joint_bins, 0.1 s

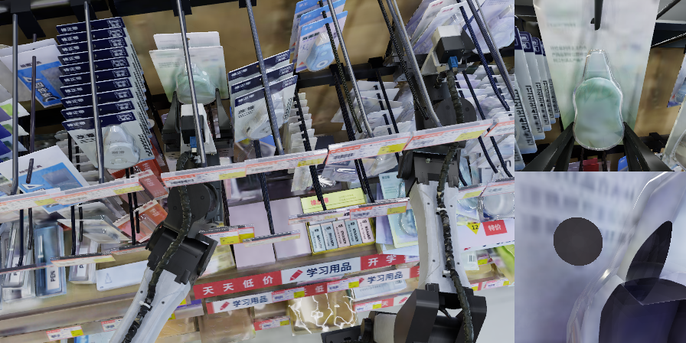R joints -18 84 70 33 -11 1, 457 -345 454, 94 -10 32, -12 -99 4, 87. L joints -37 79 70 22 -29 7, 397 34 443, 97 -12 19, -12 -99 -1, 60. Camera 1 21 1140, 35 -7 -93, -20 -98 0

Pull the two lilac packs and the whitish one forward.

128 128 128 128 129 128 199 122 133 133 130 110 134 137
